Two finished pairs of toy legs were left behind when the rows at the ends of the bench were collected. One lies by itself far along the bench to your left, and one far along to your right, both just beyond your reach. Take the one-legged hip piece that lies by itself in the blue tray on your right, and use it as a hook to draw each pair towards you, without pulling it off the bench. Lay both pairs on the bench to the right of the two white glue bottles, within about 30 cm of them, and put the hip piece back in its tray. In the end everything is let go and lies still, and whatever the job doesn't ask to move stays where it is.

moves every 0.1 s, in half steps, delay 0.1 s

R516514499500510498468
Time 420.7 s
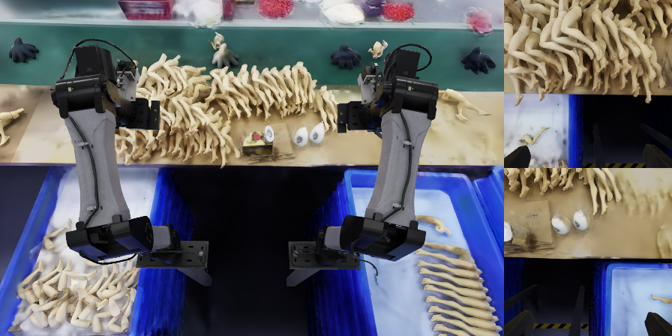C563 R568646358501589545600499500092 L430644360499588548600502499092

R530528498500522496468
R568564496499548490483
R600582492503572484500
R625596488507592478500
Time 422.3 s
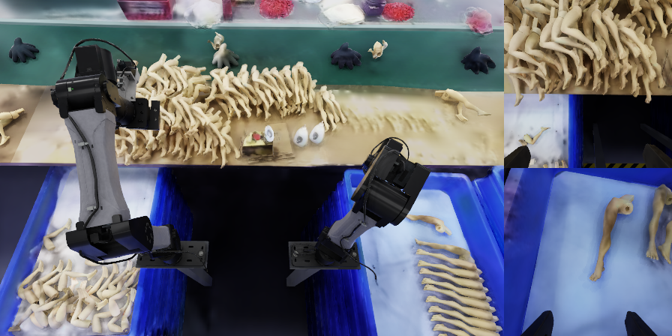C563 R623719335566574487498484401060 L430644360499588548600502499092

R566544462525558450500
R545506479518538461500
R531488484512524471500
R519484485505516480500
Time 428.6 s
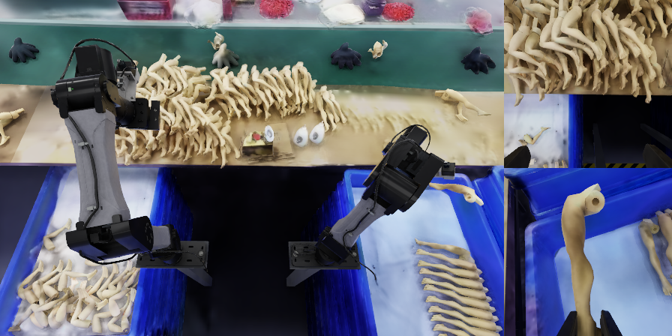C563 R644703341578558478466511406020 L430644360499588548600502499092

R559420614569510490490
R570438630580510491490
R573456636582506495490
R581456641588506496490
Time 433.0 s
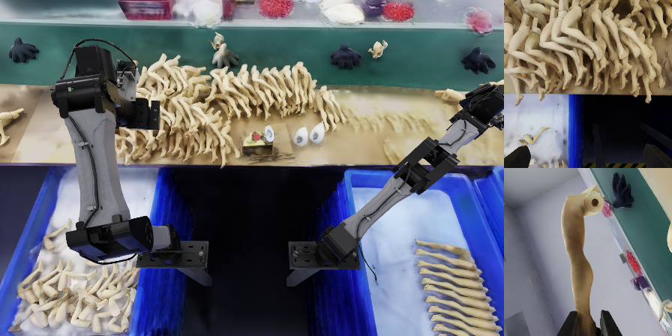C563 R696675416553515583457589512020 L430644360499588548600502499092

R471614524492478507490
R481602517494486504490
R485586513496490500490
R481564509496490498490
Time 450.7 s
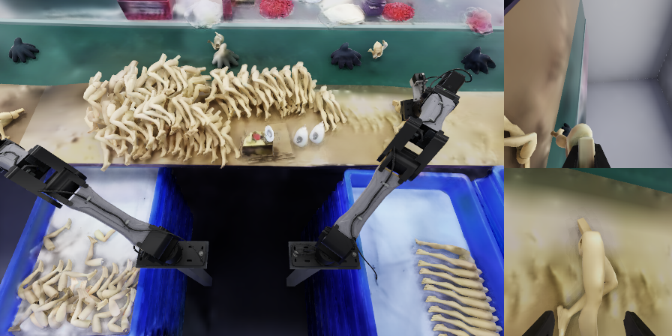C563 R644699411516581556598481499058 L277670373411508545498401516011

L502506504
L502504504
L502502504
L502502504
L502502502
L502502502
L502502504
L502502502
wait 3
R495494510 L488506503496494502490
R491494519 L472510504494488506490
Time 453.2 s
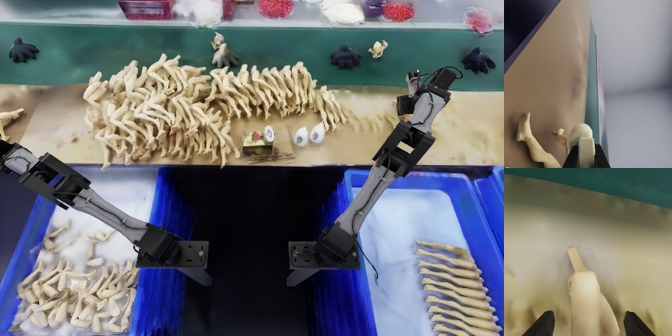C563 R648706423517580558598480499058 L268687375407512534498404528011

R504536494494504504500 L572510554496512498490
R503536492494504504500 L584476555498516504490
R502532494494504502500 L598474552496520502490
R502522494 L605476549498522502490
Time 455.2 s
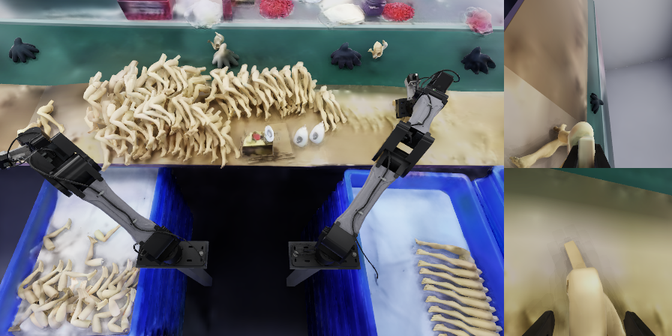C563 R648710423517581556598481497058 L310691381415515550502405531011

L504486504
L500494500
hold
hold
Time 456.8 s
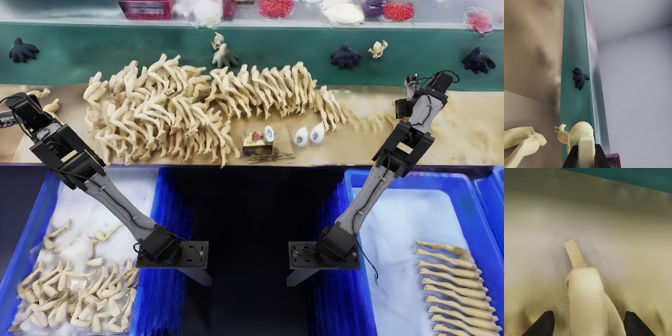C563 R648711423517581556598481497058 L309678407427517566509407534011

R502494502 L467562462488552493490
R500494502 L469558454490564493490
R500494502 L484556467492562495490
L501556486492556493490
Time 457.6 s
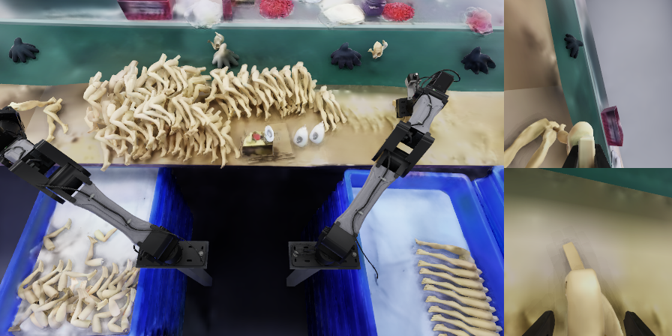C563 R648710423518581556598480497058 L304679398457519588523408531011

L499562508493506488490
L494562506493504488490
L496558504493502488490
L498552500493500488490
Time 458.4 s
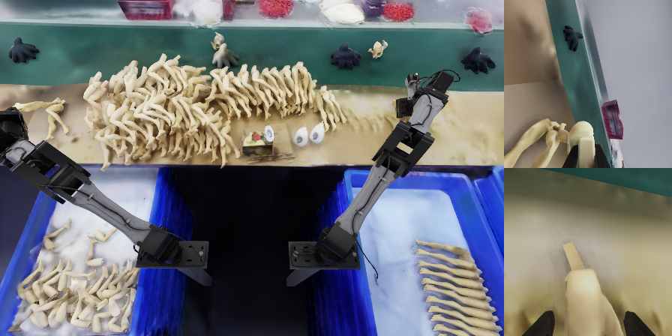C563 R648710423518581556598481497058 L304682400461519590524408530011

L500532496493498492490
L500530496495496492490
L500528496496496494490
L500528496496498494490
L500526494496498494490
L500526496496498494490
L502526496496498494490
L502526496496498494490
L502526496496498494490
L502524496496498494490
L502524496496498494490
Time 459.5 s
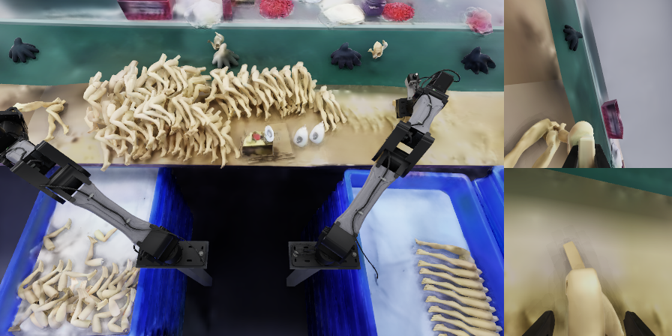C563 R648710423517581556598481497058 L304682400461519590524408530011

L502524496496498494490
L502524496496498494490
L500522496496498494490
L500522496496498494490
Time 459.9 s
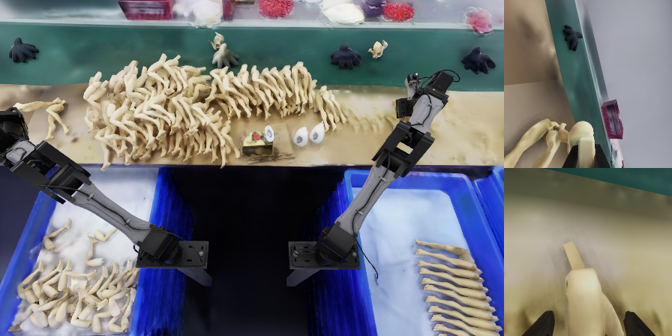C563 R648710423517581556598481497058 L304682400461519590524408530011

L500522496496498494490
L502522496496498494490
L502522496496498494490
L500522496496498494490
L500522496496498494490
L502522498496498494490
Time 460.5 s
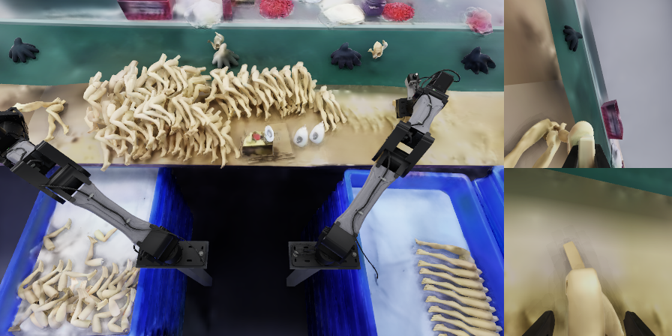C563 R648710423517581556598481497058 L304682400461519590524408530011

L502522498496498494490
L500522496496498494490
L500520496496498494490
L500520496496498494490
R500500500500500500460 L498506498496500494490
R500500498500500502460 L496490498496498494490
R500500500500500500461 L492452503496500494490
R500500500500500500472 L488414507496500494490
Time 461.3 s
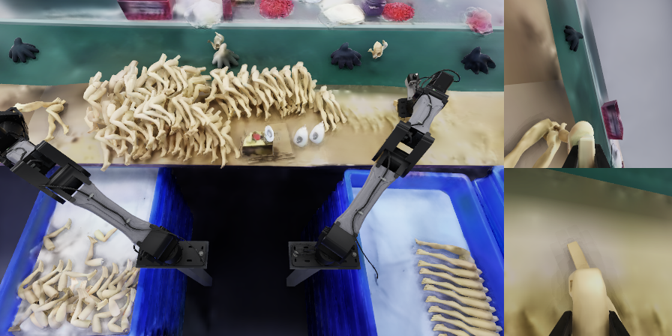C563 R648710423518581556598481497029 L304682400461520590523408531011

R500500500500500500472 L499374510500504498490
R500500500500500500472 L511334511506508504490
R498488496 L547298517515520509490
R495476492 L576260523525528516490
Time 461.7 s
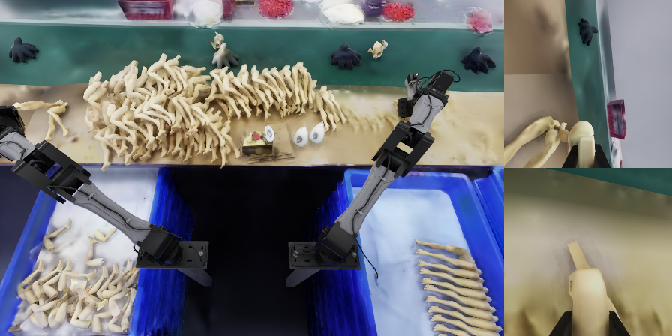C563 R648710423518581556598481497029 L304681400463534587510409540011

R479456485500492500490 L614232529533540522490
R460438476498484502490 L646196533540550527490
R426436467498466502490 L677172535542558533490
R400436468502448500490 L694172530544564537490
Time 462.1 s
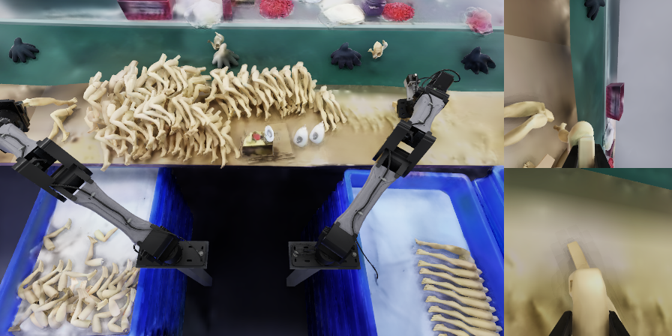C563 R646709420515583554598482500029 L315675403478539589503409541011

R382450472508438499490 L706204523542566537490
R378462480514432499490 L711244514540568535490
R398482497516442497490 L721282510536570530490
R420494509520452497490 L748304516534580524490
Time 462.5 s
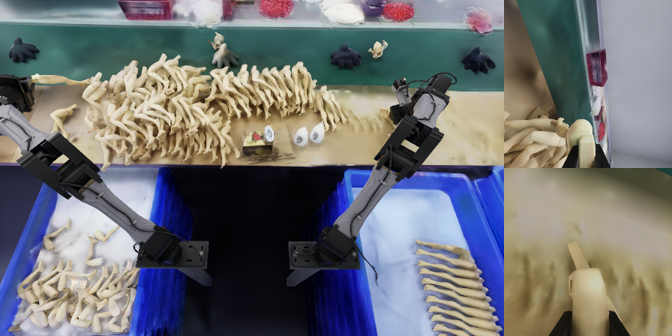C563 R631706411500586552596485524029 L336654406495534594515408535011

R451502519520468497490 L774320522533590518490
R471508520518478497490 L806330526535600508490
R483498523518486497490 L838342526534608498490
R483500517514488499490 L866352527533618488490
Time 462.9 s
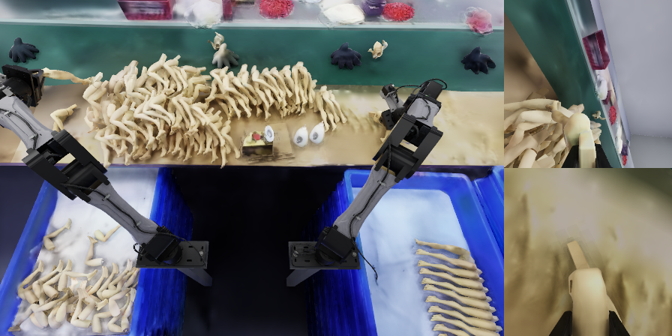C563 R626710411494584554592483535029 L350647405502538593534412535013

R481500513512490499490 L880366524533624480488
R481498511508490501490 L890376515532630472487
R480498507506492502490 L891382501532632468485
R480498507506492502490 L872368482538628469483
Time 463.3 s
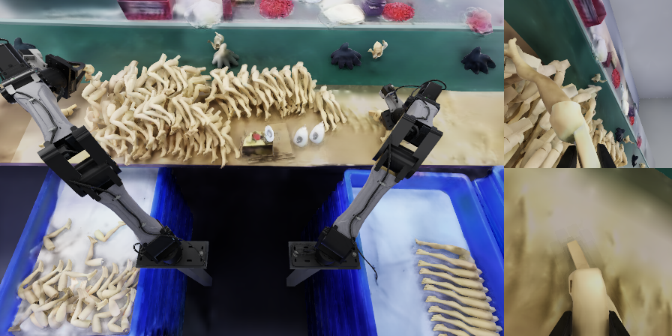C563 R626710412495583556591481536029 L386648411532544584542414529014

R480498507506492502490 L798354461547602487491
R478498507506492502490 L713358446554574499491
R480498507506492504490 L679370442554560505491
R482498507504494504490 L685372444557560506491
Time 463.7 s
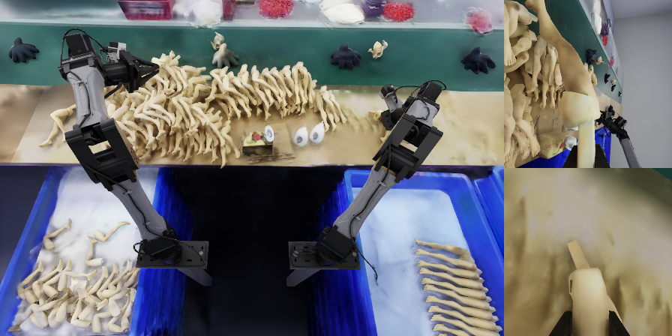C563 R626710412495582557591480537029 L434650411576536555535407512011

R482498507504494504490 L695374443558562504491
R486498505 L691378442560562502491
R490498503 L677386441560560500491
R494498498 L665396441558556496491
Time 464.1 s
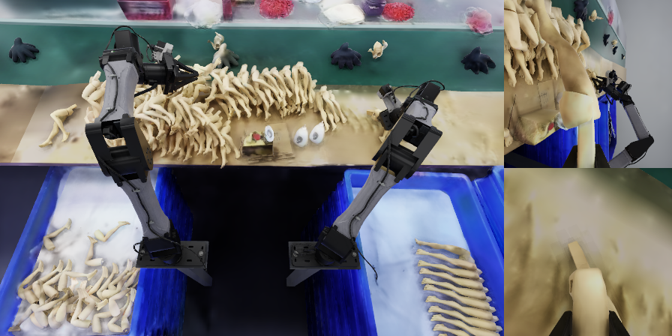C563 R624710413493581559590480539029 L464652405588537530539408499011

L627396454556546492491
R502498496 L594398470555534490491
R504498496 L549396487551522487491
R504498496 L518392501549512485491
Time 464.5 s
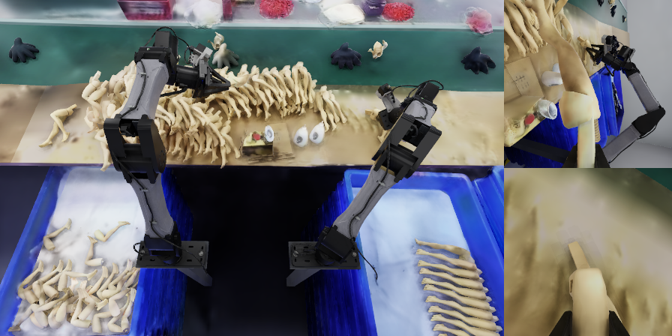C563 R623710413492580559590480540029 L485653397592538511539409486011

R504500496 L508390503547508485491
R504498496 L508386505547506485491
R504498496 L506384506547506485491
R504498496 L506384504545506485491
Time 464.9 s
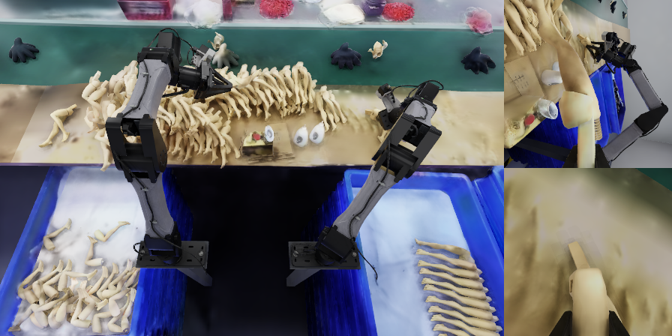C563 R623710413492580559590480540029 L486654397592538510539409484011

R504498496 L506390502543506485491
R502498496 L506406500537506486491
R502498496 L504428500531504490491
R502498496 L502448504526502492491
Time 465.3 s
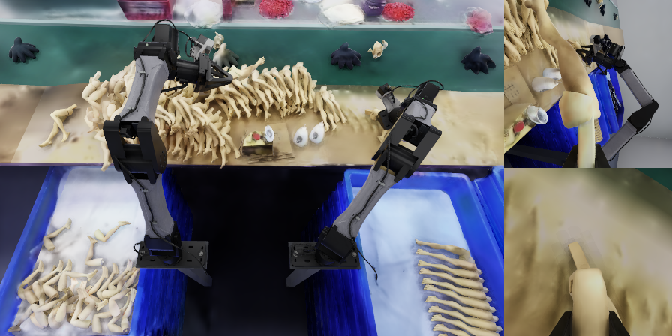C563 R623710413492580559590480540029 L487645397594533512535410475011

R504500496 L501472508518500497491
R504500498 L499492512510500499491
R504498500 L499504510
L499508508
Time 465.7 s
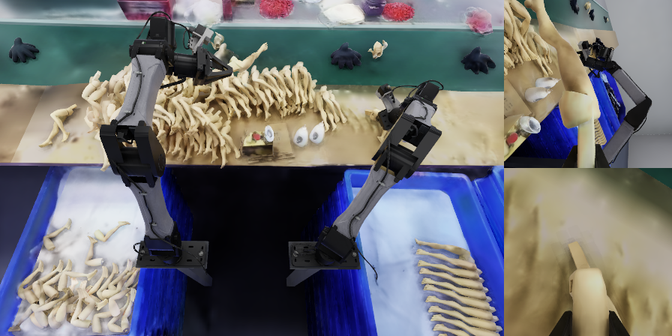C563 R623710413491581558590481540029 L487638397595529514532412465011

L499512508
L498512506
L498512506
L498512506
L500512504
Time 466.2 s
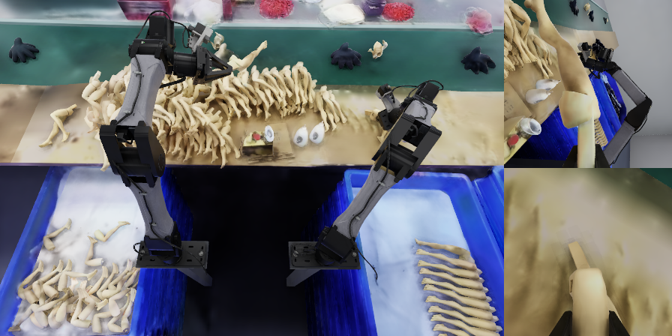C563 R623710413491581558590481540029 L487638397595528514532412464011

L500514504
L500514504
L500512504
L500510502
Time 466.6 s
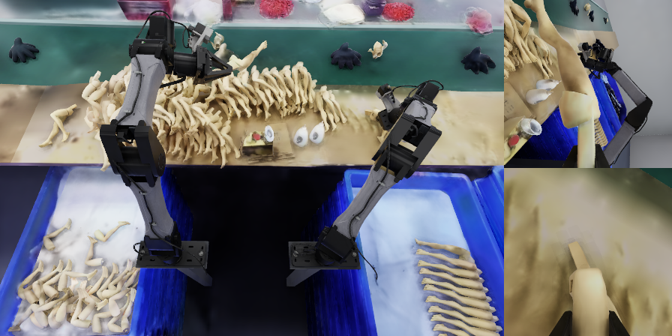C563 R623710413491581558590481540029 L487639397595528514532412464011

L500506500
hold
hold
R502498500500502498525 L500504496502498504491
R502500500500502500525 L499504492504500506491
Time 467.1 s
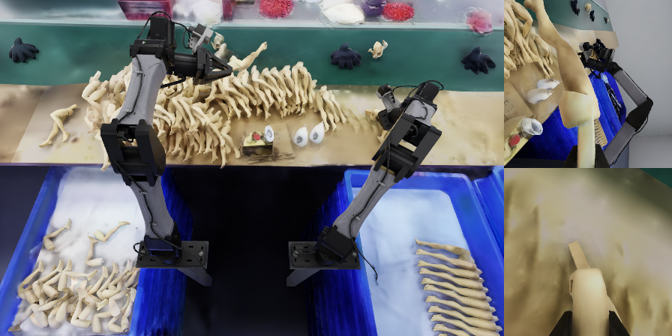C563 R623710413491581558590481539030 L487639398595529514532412465011

R504500500500502498522 L503508484513502513491
L504510476519504519491
R504486496 L506514462530508528491
R503474490 L505514448538510536491
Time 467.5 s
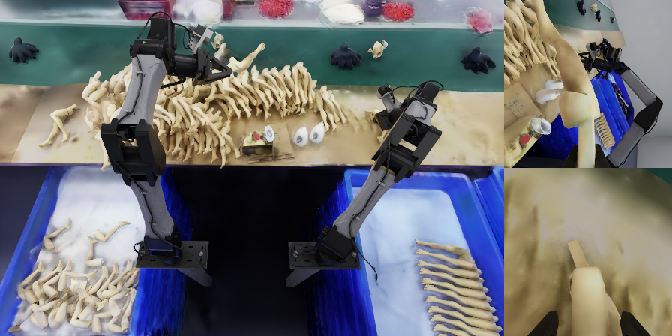C563 R623710413492581558590482539052 L486642398593534516537416462011

R502446474 L506512433547516543491
R501424460502498500500 L505508428553520549491
R481412451508488499500 L499510428555524551491
R457412451512476497500 L494518430554526555491
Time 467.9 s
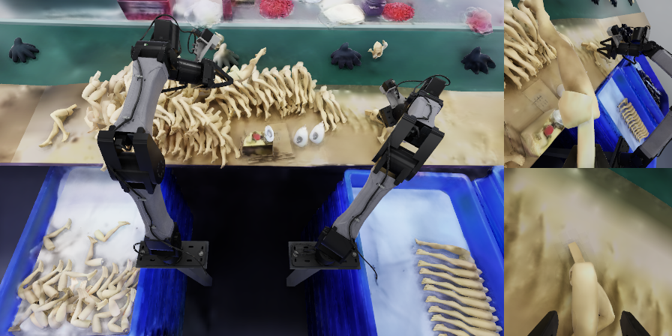C563 R623700410494580560590479537052 L487644392586548519549434444011

R403424460524458496500 L488522433550528555491
R364432475534442496500 L484522435548530557491
R339438486544432491500 L480522437546532557491
R330430505555426486500 L478520435546534557491
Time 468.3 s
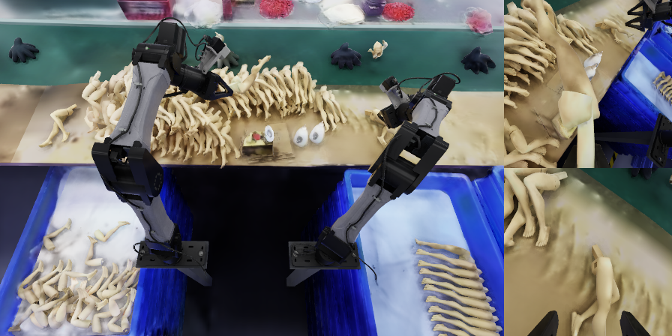C563 R612686401487575565584474547052 L486647384574563522554463424011

R326428507561424484500 L476518437544534557491
R330428505567424482500 L472516438544536557491
R330432499569424482500 L470514442542536555491
R327436495569424482500 L468514446538534554491
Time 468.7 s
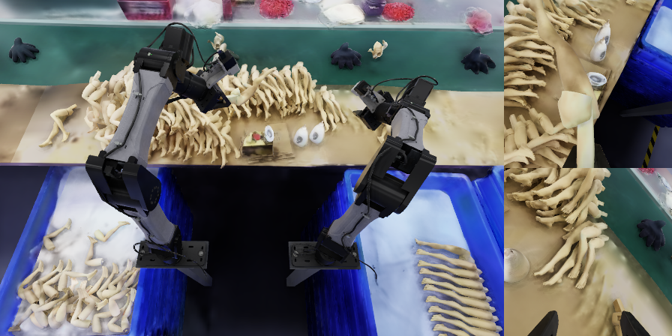C563 R586676398469560574563455563052 L484649377560576526546493412011

R327436487571424481500 L471510454531530548491
R326438481573426481500 L471510460527526542491
R328440471573426483500 L476508467520520533491
R330440467575426483500 L478506471514516525491
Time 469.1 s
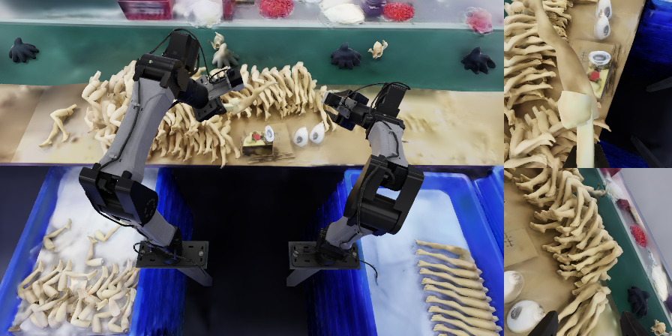C563 R559668394447542574537433564052 L482651372548583530532515407011

R333442459575428485500 L484502477509510517491
R334446451575428485500 L489502479507508512491
R340448442575432487500 L493500478505506508491
R348448438575434489500 L495498478504504506491
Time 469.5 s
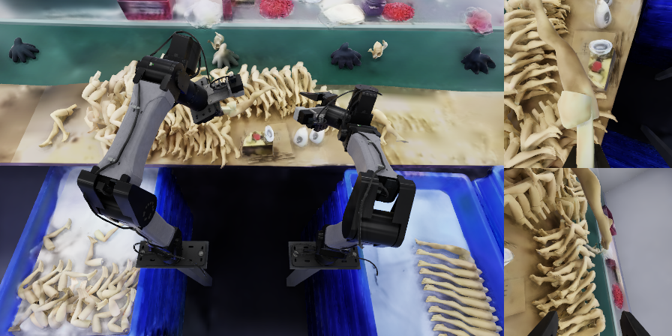C563 R533660387425524562511413548052 L480651371543585531527521406011

R382460447564448492500 L495496480502504506491
R415470457552460495500 L497496480502504504491
R454484475536476498500 L497496484
R475494484524484498500 L497500488
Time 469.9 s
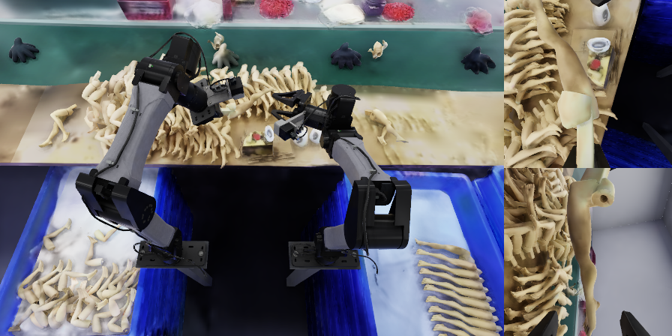C563 R515653380413513547499403525052 L480651369542585532526523406011

R485502489516488499500 L498502494
R489506491512490497500 L500504498
R489508491510490497500
R489510491508492499500
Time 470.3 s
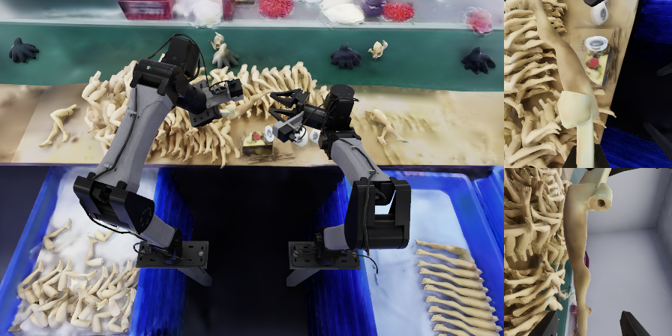C563 R514652380412511546498402519052 L479651368542585532525523406011

R490510493506492500500
R492510497
R496506500
R500508502
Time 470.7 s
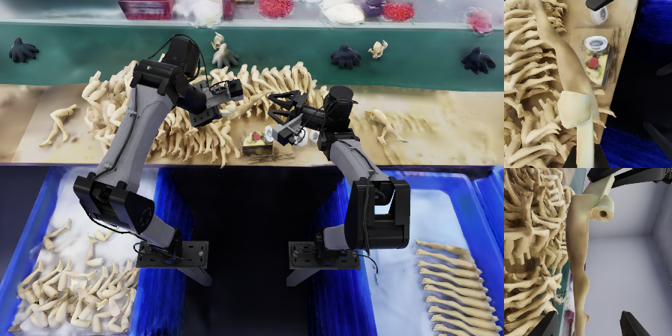C563 R512652378410509543497401515052 L479651368542585532525523406011

R500510504
R500512504
R500510504
R500506504
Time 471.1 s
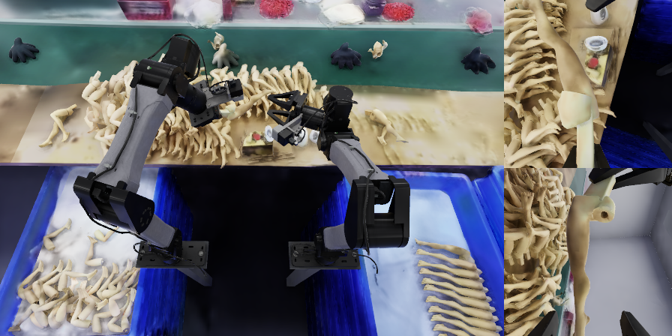C563 R512652378410509543497401515052 L479651368542585532525523406011

R502504502
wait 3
R494504504
R487506509
R467510518498500498500
R454510527
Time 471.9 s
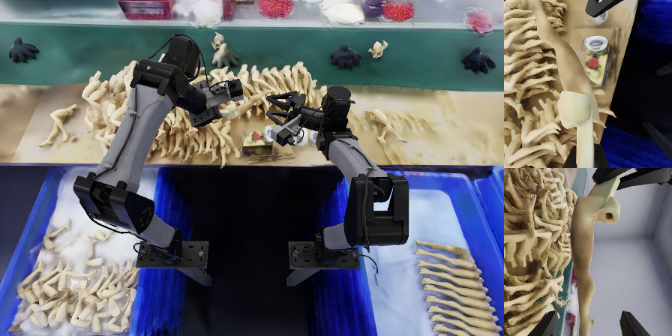C563 R511654378409510541497401516052 L479651368542585532525523406011

R446506536500504498500
R447494546504506498500
R461480547508508499500
R473474542508510499500
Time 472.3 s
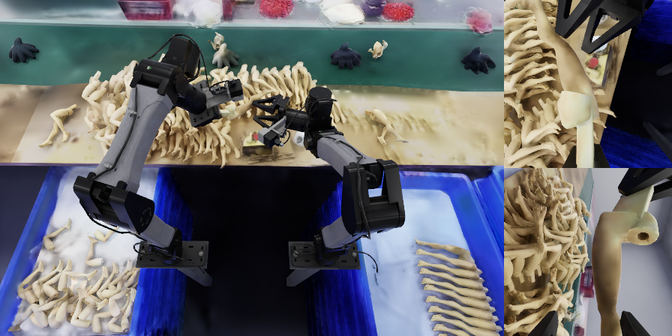C563 R501660380408513536494402520052 L479651368542585532525523406011

R490472533508510501500
R498472528506510502500
R502472524506510502500
R501472522506510502500
